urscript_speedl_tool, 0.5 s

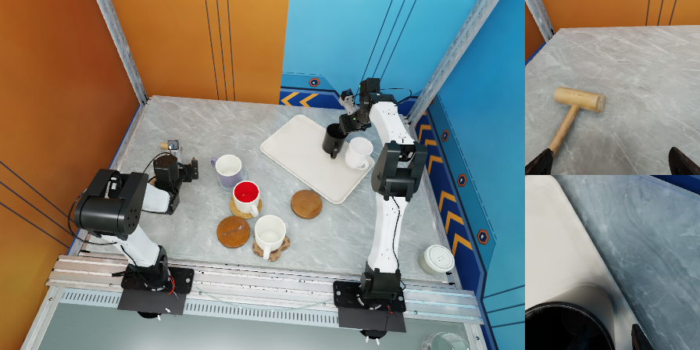R 326 775 736, -15 89 44, 95 0 31, 34. L -267 801 595, -7 40 92, 100 7 5, 93. Camera 867, 2 83 56, 100 -3 0

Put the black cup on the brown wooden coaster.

speedl(in_tool([-0.001, -0.001, 0.001, 0.00, 0.00, 0.00]), a=5) # right
rq_move(159) # right
speedl(in_tool([0.000, 0.000, 0.000, 0.00, 0.00, 0.00]), a=5) # left
rq_move(0) # left
